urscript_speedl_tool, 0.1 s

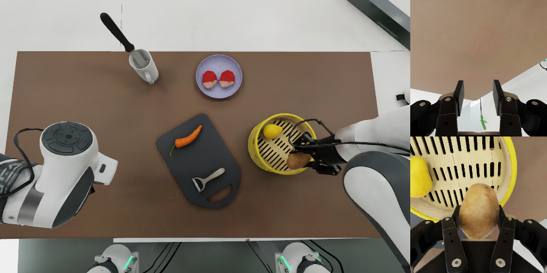R 305 581 -1, -19 97 -16, 64 0 -77, 54. L -397 581 -69, -49 82 -30, 52 -1 -85, 38. Camera 746, 0 99 12, 100 0 0

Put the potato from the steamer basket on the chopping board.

speedl(in_tool([-0.152, -0.144, 0.006, -0.04, -0.02, -0.17]), a=5) # right
rq_move(215) # right
speedl(in_tool([0.000, 0.000, 0.000, 0.00, 0.00, 0.00]), a=5) # left
rq_move(145) # left
